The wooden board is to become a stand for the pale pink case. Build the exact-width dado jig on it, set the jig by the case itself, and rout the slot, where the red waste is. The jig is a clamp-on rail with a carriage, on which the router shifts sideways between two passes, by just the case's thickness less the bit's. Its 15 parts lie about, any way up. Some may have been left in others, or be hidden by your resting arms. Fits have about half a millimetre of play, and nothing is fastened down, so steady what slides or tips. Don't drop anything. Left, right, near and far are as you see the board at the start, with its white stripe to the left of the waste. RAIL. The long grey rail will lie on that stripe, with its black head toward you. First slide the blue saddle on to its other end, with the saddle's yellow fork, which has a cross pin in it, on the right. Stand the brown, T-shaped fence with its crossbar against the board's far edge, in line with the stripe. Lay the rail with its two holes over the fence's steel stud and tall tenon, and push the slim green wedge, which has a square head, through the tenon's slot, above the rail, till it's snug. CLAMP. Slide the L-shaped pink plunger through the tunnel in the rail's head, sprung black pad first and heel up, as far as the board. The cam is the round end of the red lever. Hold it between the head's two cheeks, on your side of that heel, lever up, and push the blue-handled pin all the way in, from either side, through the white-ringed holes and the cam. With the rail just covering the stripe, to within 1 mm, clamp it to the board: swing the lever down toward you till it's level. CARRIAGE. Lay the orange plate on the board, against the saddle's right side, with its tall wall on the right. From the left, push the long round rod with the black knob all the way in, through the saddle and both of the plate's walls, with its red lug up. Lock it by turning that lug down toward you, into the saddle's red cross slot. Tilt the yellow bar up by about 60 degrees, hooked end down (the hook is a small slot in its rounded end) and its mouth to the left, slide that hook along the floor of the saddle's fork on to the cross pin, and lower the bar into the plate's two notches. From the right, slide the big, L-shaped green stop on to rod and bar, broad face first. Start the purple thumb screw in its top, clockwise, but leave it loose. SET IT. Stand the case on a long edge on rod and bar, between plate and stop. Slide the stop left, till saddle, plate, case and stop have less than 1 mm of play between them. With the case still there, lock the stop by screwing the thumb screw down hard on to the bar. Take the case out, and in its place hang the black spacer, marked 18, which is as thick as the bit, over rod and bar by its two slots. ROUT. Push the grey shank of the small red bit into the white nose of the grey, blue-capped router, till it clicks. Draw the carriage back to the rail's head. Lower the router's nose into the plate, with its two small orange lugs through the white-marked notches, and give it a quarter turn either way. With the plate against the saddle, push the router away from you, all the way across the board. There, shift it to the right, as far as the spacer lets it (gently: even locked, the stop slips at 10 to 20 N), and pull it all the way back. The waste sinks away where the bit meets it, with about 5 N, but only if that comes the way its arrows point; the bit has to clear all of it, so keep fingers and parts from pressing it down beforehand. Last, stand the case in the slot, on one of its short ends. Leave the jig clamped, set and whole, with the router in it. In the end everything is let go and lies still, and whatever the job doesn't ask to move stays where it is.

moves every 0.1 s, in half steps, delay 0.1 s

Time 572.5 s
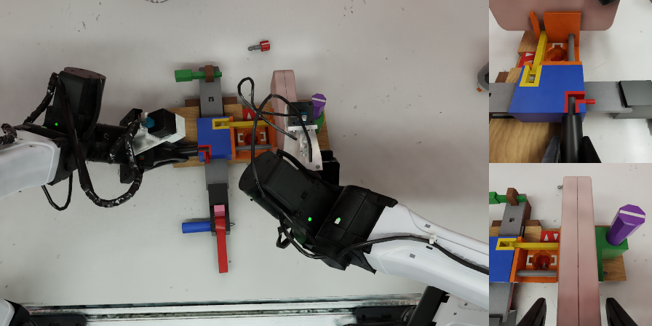C571 R523686319495572569600500508053 L484700323587549508510499400017

hold
R502500500502500500460
R502500500502500500460
R502500500502500500465
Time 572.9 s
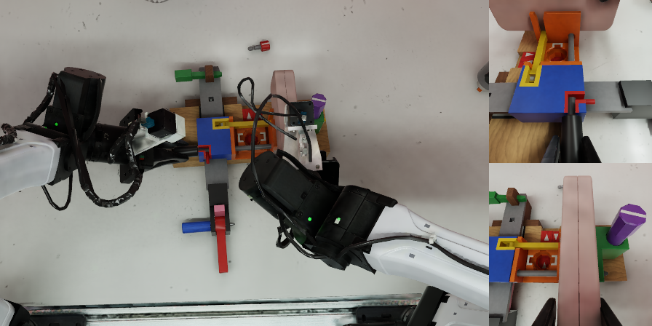C571 R523686319495572570600500508033 L484700323587549508510499400017

R500500498500500500470
R500500498500500500470
R500500498500500500470
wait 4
R502494500
R502488500
R502482500
R502476500
R502462500
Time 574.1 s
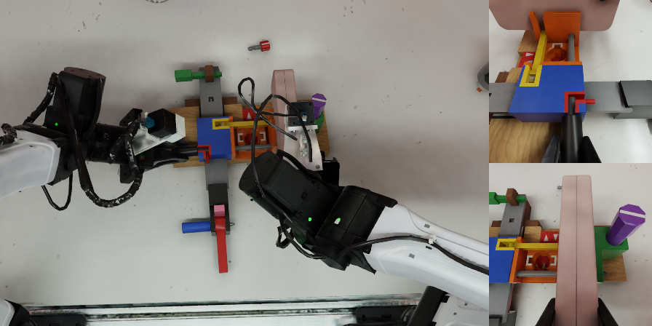C571 R523686319495572570600500508031 L484700323587549508510499400017

R502448500
R502434501
R501426504
R501440504
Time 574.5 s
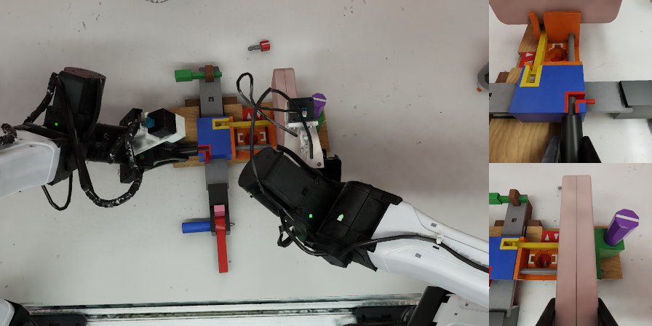C571 R523682318495573568600499508031 L484700323587549508510500400017

R501456504
R501468504
R499470504505502503490
R499470506505502503490
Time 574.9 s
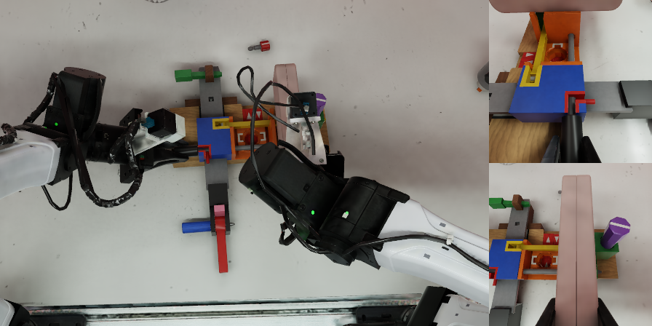C571 R524679318496573568600498508031 L484700323587549508510500400017

R499472506505502505490
R498478507507502504490
R497488505505502503490
R499494504
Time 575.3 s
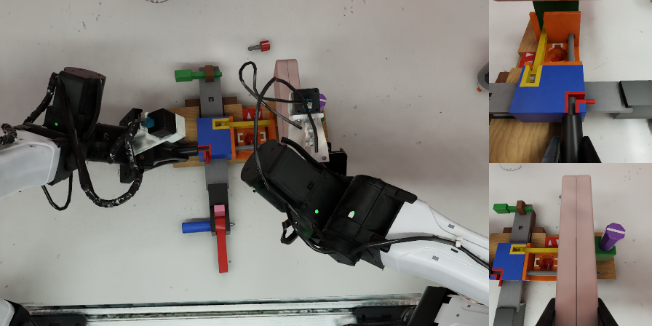C571 R524676318495572569600499508031 L484700323587549508510500400017

R499498504
hold
hold
hold
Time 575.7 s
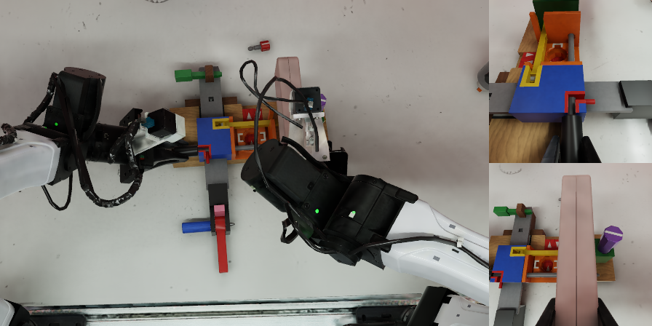C571 R524676318495572569600499508031 L484700323587549508510500400017

R496482501
R497462503
R493434506502498501490 L500500500500500500515
R494420508504496499490 L500500500500500500515
R487400514508486482490 L502500500500500500513
